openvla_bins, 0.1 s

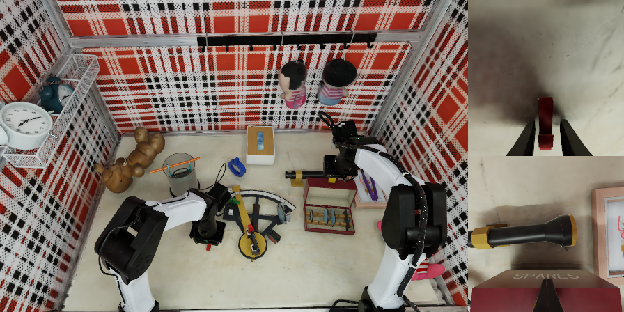R 344 60 951, 5 34 94, 99 7 -8, 0. L -79 286 914, 3 66 75, 98 11 -13, 24. Camera 898, -1 -64 -77

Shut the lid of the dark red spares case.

127 131 122 128 128 128 0 128 122 122 128 128 128 67
